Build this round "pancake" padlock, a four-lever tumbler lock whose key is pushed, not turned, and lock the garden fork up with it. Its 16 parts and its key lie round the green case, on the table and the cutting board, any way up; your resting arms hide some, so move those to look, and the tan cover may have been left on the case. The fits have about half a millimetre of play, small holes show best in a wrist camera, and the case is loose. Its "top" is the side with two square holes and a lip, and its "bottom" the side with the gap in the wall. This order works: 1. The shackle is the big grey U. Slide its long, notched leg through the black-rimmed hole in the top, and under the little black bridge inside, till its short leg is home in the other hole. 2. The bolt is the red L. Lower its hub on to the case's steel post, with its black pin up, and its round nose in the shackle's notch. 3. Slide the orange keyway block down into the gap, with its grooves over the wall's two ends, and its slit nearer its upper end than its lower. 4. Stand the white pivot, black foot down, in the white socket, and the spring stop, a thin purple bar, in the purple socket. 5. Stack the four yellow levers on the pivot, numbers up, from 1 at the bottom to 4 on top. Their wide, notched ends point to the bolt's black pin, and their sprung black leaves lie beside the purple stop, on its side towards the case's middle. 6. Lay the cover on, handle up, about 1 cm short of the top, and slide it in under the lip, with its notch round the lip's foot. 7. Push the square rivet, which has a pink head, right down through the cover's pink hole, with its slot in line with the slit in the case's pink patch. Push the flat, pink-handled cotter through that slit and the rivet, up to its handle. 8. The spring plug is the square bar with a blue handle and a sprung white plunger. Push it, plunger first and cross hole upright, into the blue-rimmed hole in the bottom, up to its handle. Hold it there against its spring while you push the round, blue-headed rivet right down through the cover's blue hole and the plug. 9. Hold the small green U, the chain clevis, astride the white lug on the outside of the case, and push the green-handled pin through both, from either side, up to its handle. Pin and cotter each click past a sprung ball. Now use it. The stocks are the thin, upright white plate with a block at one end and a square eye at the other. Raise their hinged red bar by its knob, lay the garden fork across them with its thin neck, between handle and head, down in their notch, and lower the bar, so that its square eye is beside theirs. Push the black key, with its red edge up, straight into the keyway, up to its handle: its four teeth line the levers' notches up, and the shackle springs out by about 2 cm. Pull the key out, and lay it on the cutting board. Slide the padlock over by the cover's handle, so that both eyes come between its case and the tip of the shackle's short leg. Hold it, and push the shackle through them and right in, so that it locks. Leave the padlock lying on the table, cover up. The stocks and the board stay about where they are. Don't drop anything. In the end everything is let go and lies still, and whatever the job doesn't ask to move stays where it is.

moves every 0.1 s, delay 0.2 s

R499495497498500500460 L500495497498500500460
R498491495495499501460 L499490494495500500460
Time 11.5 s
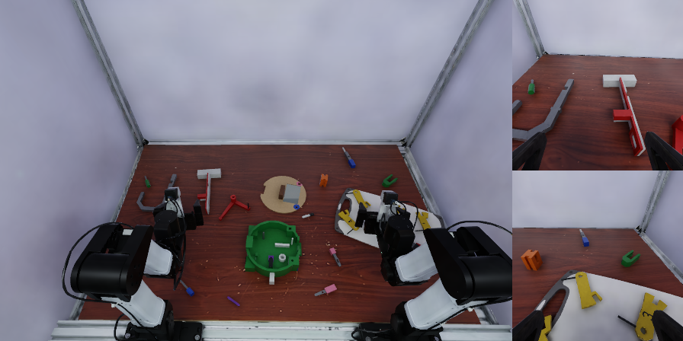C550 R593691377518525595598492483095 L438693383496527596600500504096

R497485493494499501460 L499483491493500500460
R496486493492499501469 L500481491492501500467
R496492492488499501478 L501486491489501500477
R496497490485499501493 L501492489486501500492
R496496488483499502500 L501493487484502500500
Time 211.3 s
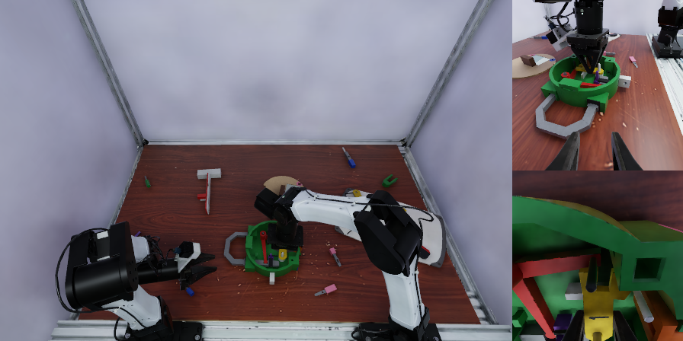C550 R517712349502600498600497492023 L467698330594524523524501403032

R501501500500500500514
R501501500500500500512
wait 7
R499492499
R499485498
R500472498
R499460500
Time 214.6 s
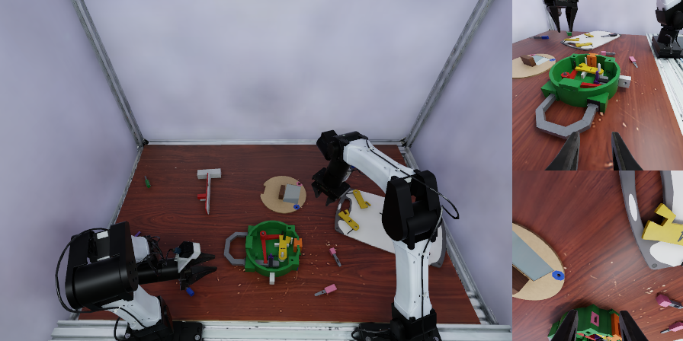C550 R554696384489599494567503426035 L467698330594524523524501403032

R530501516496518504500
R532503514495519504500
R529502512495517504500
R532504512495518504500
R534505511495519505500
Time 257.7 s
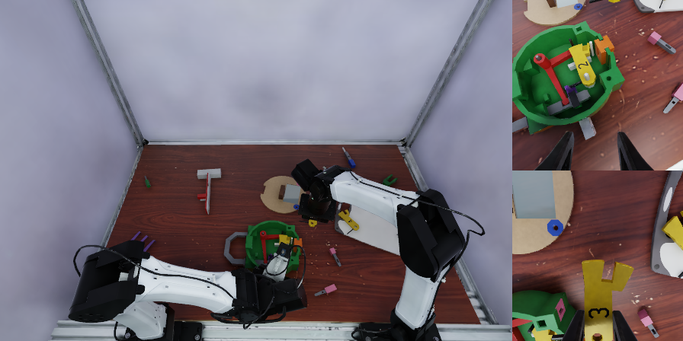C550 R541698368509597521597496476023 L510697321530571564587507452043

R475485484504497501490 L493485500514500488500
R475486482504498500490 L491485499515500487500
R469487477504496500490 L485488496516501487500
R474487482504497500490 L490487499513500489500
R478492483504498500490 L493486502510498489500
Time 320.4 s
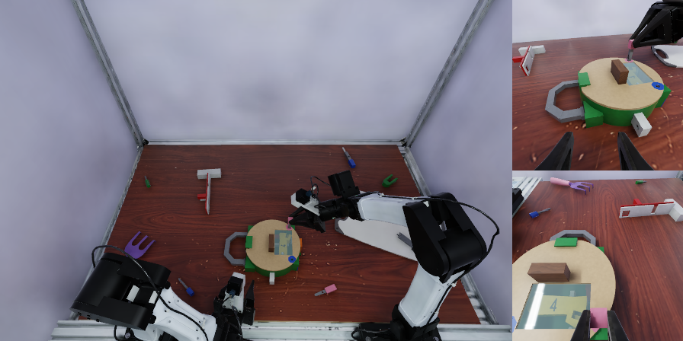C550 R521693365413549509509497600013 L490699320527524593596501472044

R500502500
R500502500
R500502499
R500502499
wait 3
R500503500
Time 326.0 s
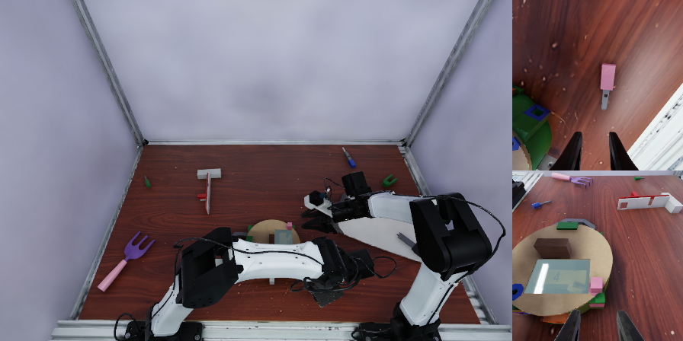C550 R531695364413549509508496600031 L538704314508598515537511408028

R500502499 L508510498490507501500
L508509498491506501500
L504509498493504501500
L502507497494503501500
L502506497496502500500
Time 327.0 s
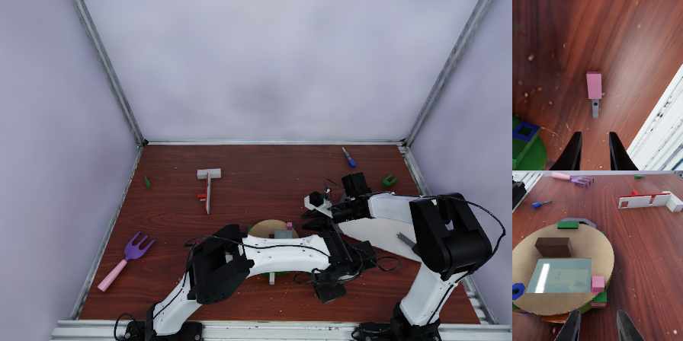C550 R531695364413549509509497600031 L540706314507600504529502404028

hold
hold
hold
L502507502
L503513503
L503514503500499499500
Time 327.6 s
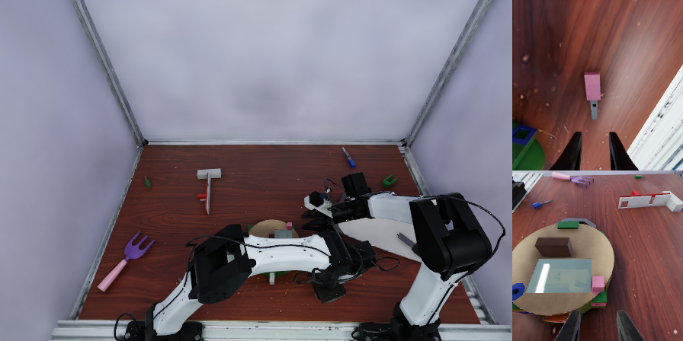C550 R531695364413549509509497600031 L541706313507600503529501404028

L501517502
L499517501
L498517500
L497515500
L497514500
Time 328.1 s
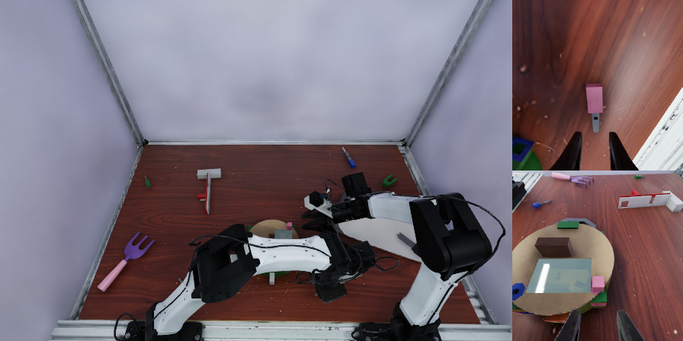C550 R531695364413549509509497600031 L543710315509599504530501404027

L497514499
L496515499
L496516499
L495513499
L496510499
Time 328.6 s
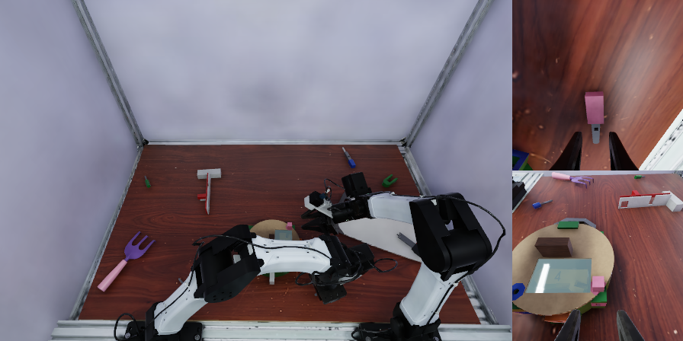C550 R531695364413549509509497600031 L543714315510599504530501404027

L495507499
L495506499
L495506498
L494506498
L495505498
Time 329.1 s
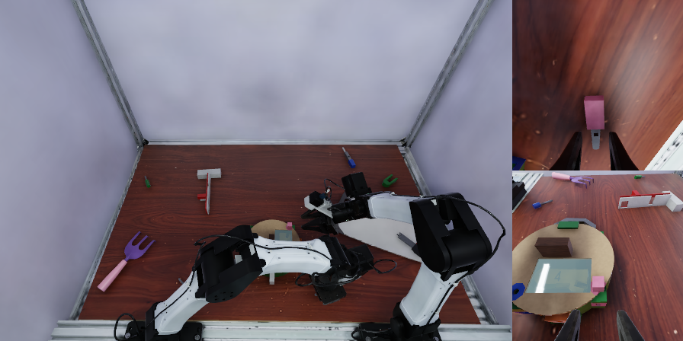C550 R531695364413549509509497600031 L543715315510599504530501405027

L497504499
hold
hold
hold
L500500500500500500473
L499500500500500500473
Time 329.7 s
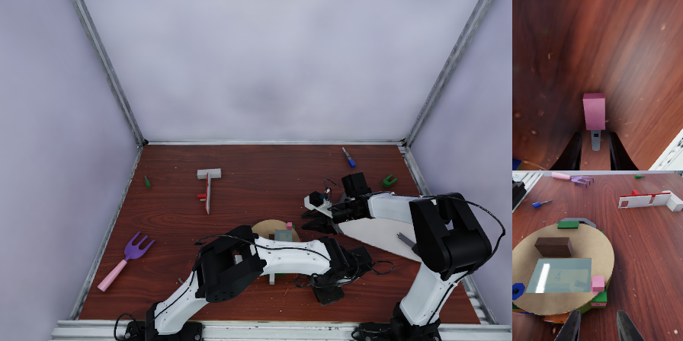C550 R531695364413549509509498600031 L542716315508600503530501405027

L499500500500500500490
L500500500500500500494
L500500500500500500494
L500500500500500500494
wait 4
R500500500500500500488 L499489500
R500500500500500500488 L499477501501500500494
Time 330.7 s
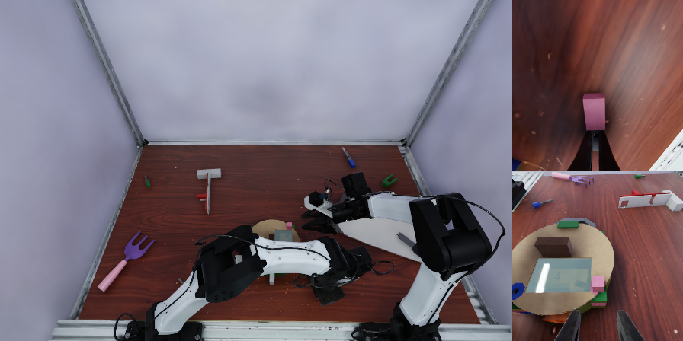C550 R531695364413549509509498600031 L542716315508600503530501405008

R500500500500500500493 L495467511506503498494
L493456521512505496494
L495456522513505495494
R499499499497499499500 L491453529517506494494
R499499498494499499500 L488456533520507495494
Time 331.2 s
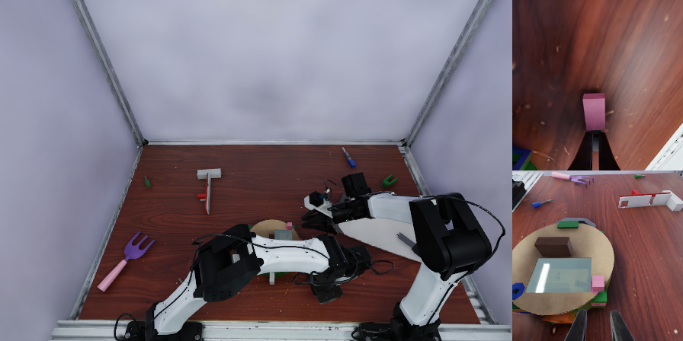C550 R531695364413549509509498600020 L540711317508599507527505404008

R498498499495499499500 L488465529518507497494
R498493501491498500500 L489463534521507497494
R497489501487498500500 L488461536523507496494
R497489501488498500500 L490464531520506496494
R496487495485497500500 L488461534522506497494
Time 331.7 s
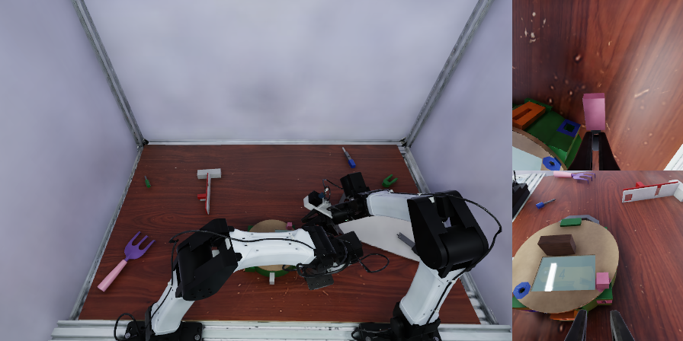C550 R531696364414551504509508599020 L534704327510596525519522404008

R497485490480497501500 L487460537525506497494
R497486492483497502500 L488466530521505498494
R496482490481497502500 L485465533522504500494
R496479487478497502500 L484464537525504501494
R496480490482498502500 L486469530521503500494
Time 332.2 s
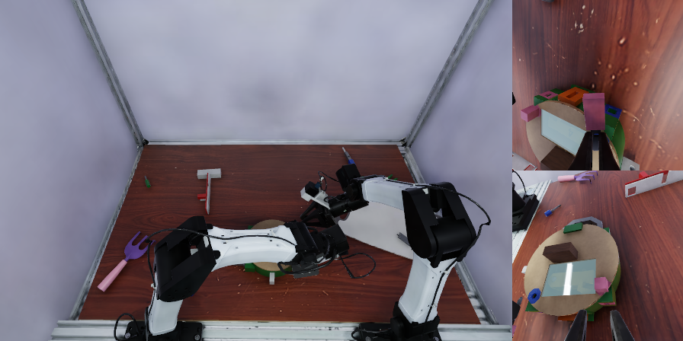C550 R530694364416553493508526596020 L527698337512590543512541410008

R496477489480498503500 L482469531522503502494
R497476487479498502500 L483468530523503502494
R496477490481499503500 L485470526520502502494
R495478489483499503500 L485471525519501502494
R494479487484499503500 L488472523518500502494
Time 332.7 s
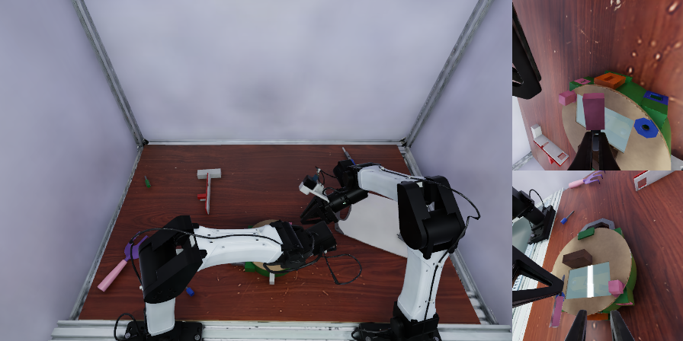C550 R529689363416551481508546589020 L518696346507580559502559419008

R493480490486499503500 L486474520517500502494
R493481491488499503500 L488474518516499501494
R493484493490500503500 L493474515513499499494
R491488493493500503500 L496474513511499498494
R489491494494500503500 L497475512510499497494
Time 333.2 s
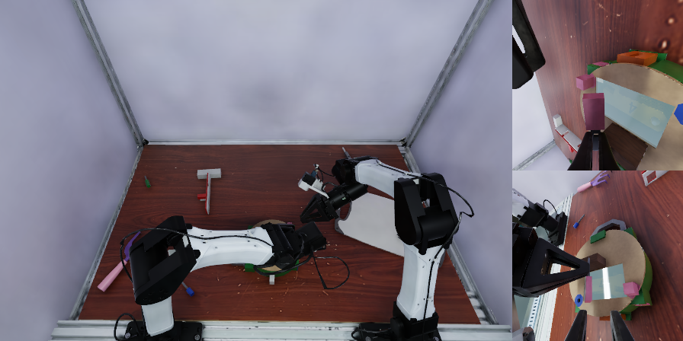C550 R529686361416548474508557582020 L512695351503572569496569428008

R487492494496500503500 L495477511510499498494
R487494494496500503500 L494477510510499498494
R487495495497500504500 L495477510510499498494
R489495495497500504500 L496477509509498497494
R492493496498501504500 L499477508508498496494
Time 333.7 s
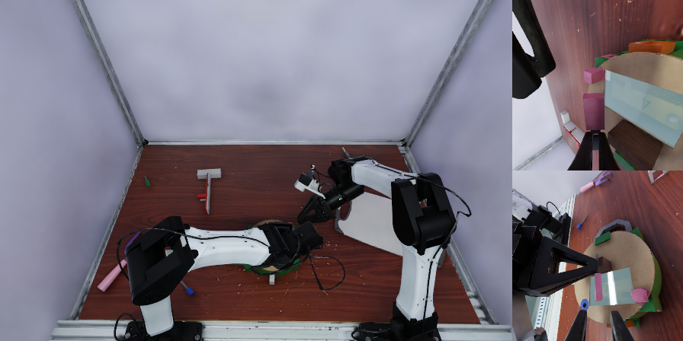C550 R526686359417548472508560580020 L510694353501569572493572431008

R494493497498501503500 L500478507507498495494
R495492497498500503500 L500478506506499495494
R495490497499500504500 L500479506506499496494
R495489497499500504500 L501481506505499496494
R496490497499500503500 L501488504504499497494
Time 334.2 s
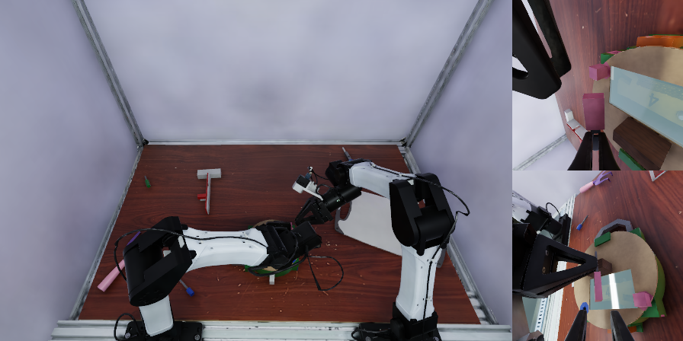C550 R525687359416547472508561579020 L509691354502566575495575434008

R498492498 L501495502
R499493499 L501498501
R500494499
R500495499
R500496500
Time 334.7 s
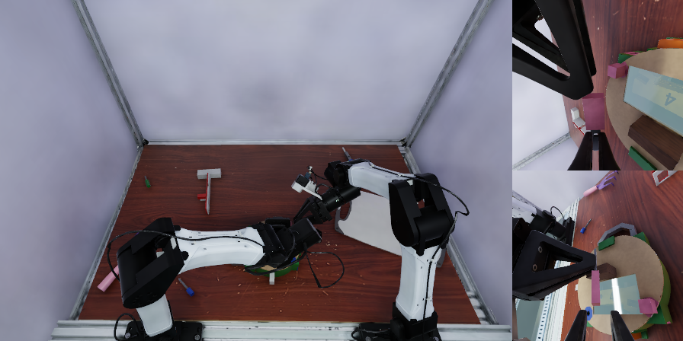C550 R524686358415544471506563578020 L509688356502563577497577437008

R500497500
hold
hold
hold
R497501501502501501500
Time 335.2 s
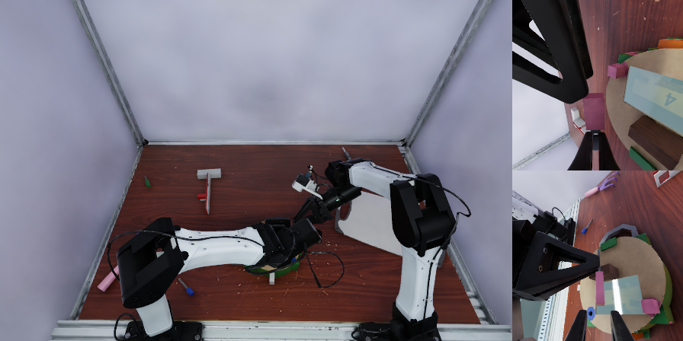C550 R524685358415544471506563578020 L509688356502563577497577437008

R494503500502501501500
R494503500503501502500
R493506499
R493508500
R492508500
R493506500
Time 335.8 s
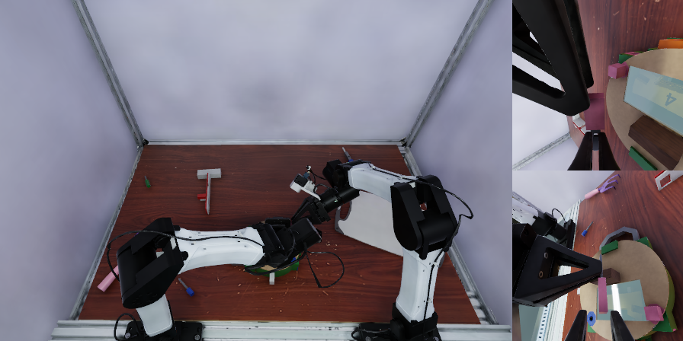C550 R521685357415544472506561579020 L509688356503563577497577437008

R496505501
R499504501
R500504501
R500504500
R500504500
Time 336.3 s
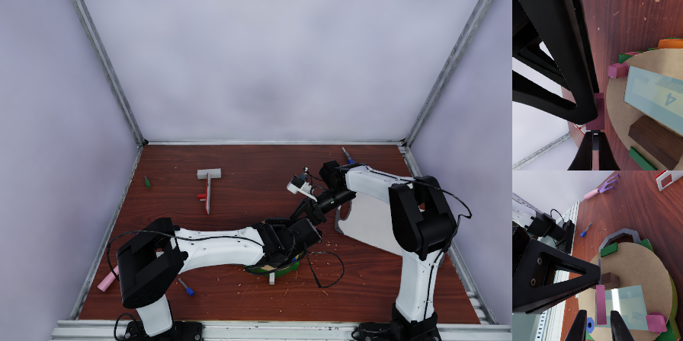C550 R520686357414544473506561579020 L509688356503563577497577437008

R500503501
hold
hold
hold
hold
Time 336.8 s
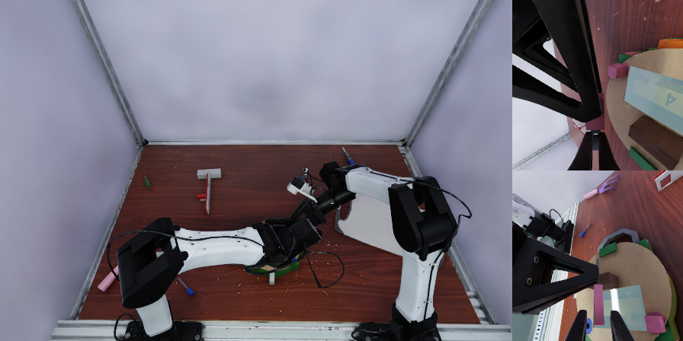C550 R519686357414544473506560579020 L509688356503563577497577437008

hold
R501501499499500500481
R501501499499500500481
R501501499499500500494
R501501499499500500495
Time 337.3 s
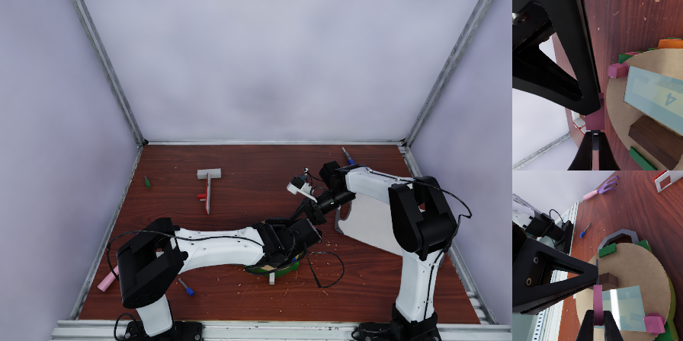C550 R519686358414544473506560580007 L509688356503563577497577437008

R501501499500500500495
hold
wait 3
L500500500500500501527
L500500500500500501527
L500500500500500501520
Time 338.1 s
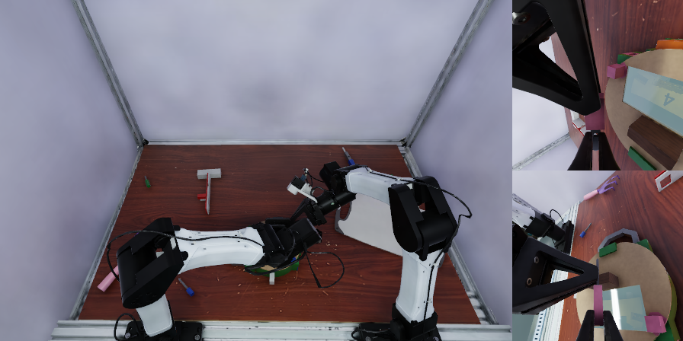C550 R520687357414543473506561579006 L510688355503564577497577436013

hold
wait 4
L500495494
L501491488
L500483480500499499500
L500476472500498497500
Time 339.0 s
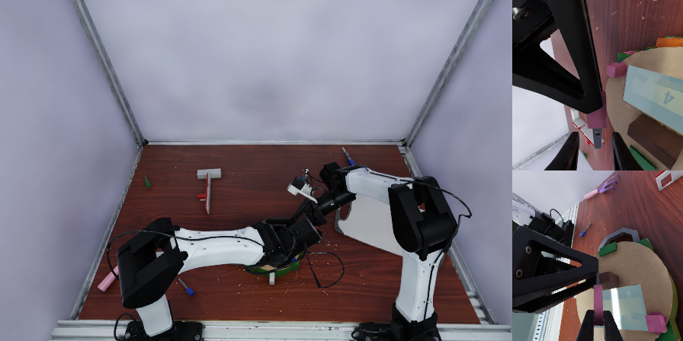C550 R520687357414543473506561579007 L509688355502564577496577436033

L497482478496492492500
L494491488493487487500
L491504497490482485500
L491512498488481483500
R503497503503501500494 L494514499487480482500
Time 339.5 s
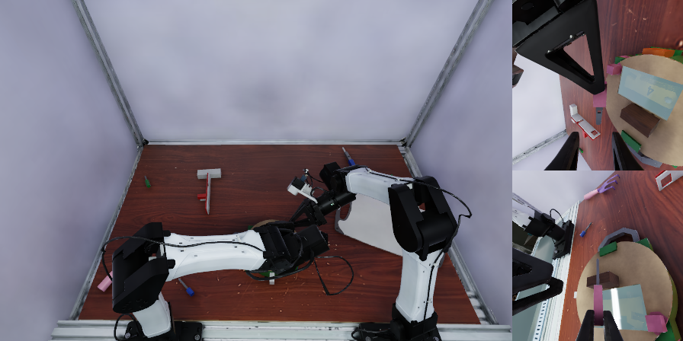C550 R520687357414543473506561579007 L511682348503566575507575434033

R506495504505501500494 L497515498486480481500
R509495505508501501494 L498516497486480482500
R513497506510501501494 L498519497486479483500
R521503508515502501494 L498521496485479484500
R526508508519502500494 L498521496485478485500
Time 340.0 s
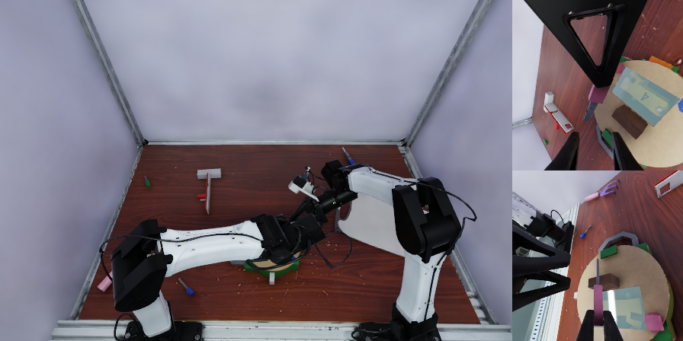C550 R521683358413543476505555583007 L510683348502574567539561431033

R531514509524502500494 L498519496485478485500
R533517511527502499494 L498518495485478485500
R535524511528501498494 L497518494485477486500
R536528511528501497494 L497518494485477486500
R535534510527500496494 L498517494486478488500
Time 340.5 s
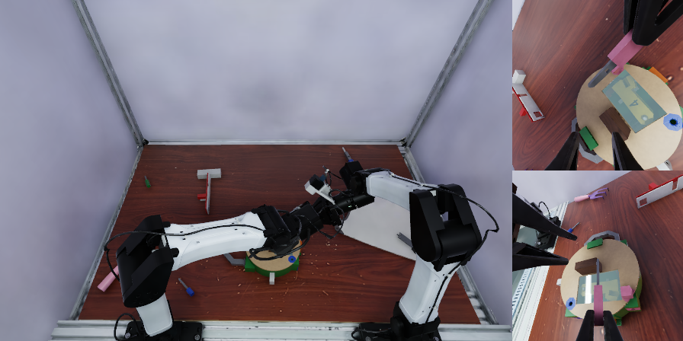C550 R533686360412546492508533594007 L510685348501583556567541438033

R533538508526500495494 L498517494487479489500
R527534507522500495494 L498515494488482491500
R518537506518499495494 L498515494488482492500
R511537507515499496494 L497514494488482492500
R507536505511499496494 L498514494489484493500
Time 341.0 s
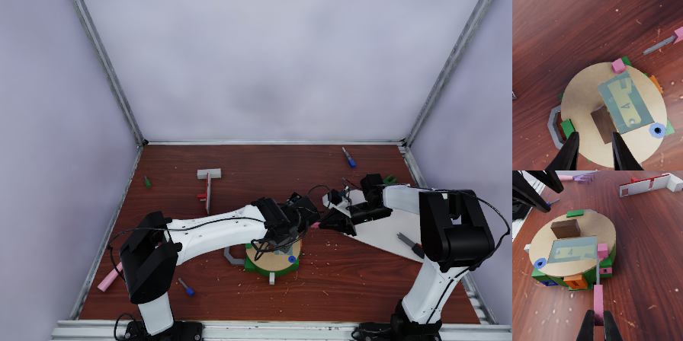C550 R545697362413549506511506599007 L510687348501589547585524453033

R500535504505500497494 L497514494489484494500
R494531503502501497494 L498513494489485495500
R491527503 L498513495490486496500
R490524501 L497512494491488497500
R492520500497501499494 L497512494492491498500
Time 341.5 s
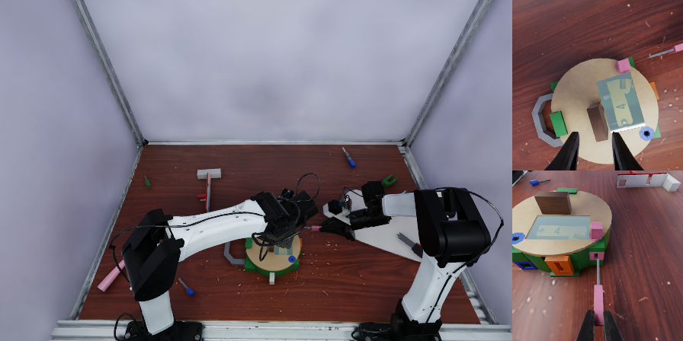C550 R545704363414550511509494599007 L510688348502592539594512467033

R496518499496502499494 L497512494490487497500
R499516498495502498494 L497513495488482495500
R500515496494502498494 L497515496489483495500
R500515495494501498494 L496518495490487497500
R499515495494501498494 L497520495491490499500
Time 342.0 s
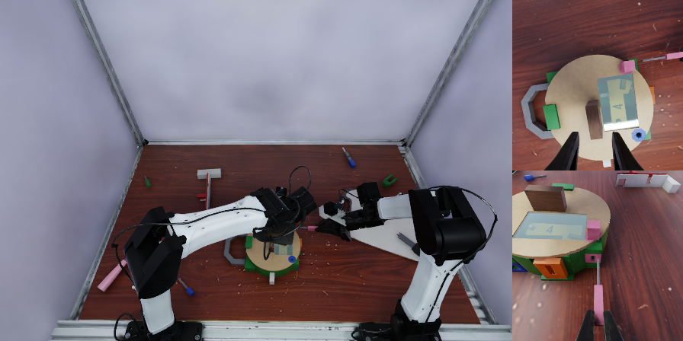C550 R543706365414550513510492599007 L510688348503594533598503482033

R499513495495501499494 L497522495492492500500
R500508497497501499494 L497520496493494501500
R500503499 L497516496494496501500
L497514496495498501500
L497513496496498501500
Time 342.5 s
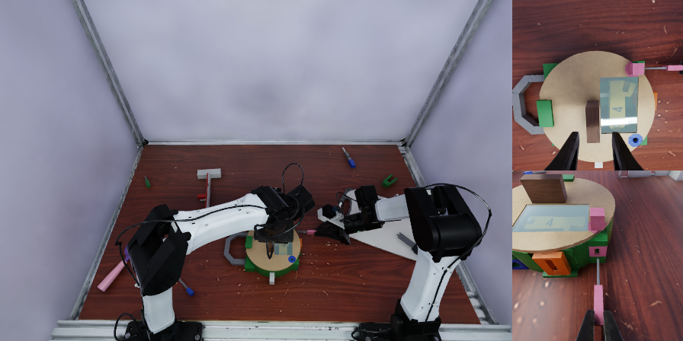C550 R543710363415552511511497599007 L510690348503596529600500490033

L497513496496499501500
L497513496496499502500
L496513496496499502500
L497510497497499502500
L498506497
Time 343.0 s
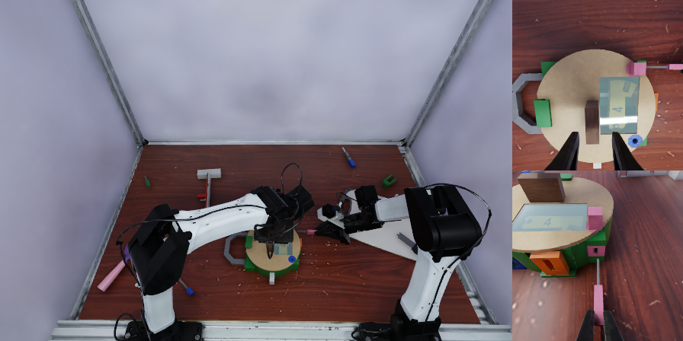C550 R543710363415552511511497599007 L510692348502596527600500491033

hold
hold
hold
L499505501500500500505
L498510503500500500505
L498513504
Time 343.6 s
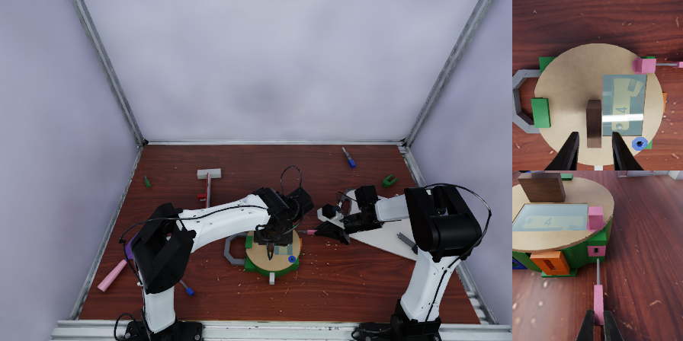C550 R543710363415552511511497599007 L510694348501597526600501492035

L500513506
L503511506
L503506505
L503505504
L502506504
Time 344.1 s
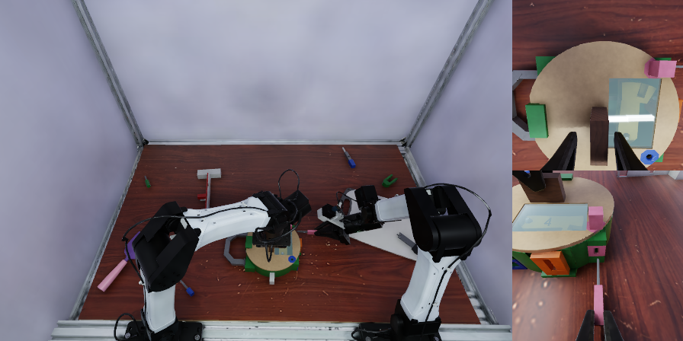C550 R543710363415552511511497599007 L509699348500597525600501494037

L502508504
L502509504
L502506504
L502503503
L501501503
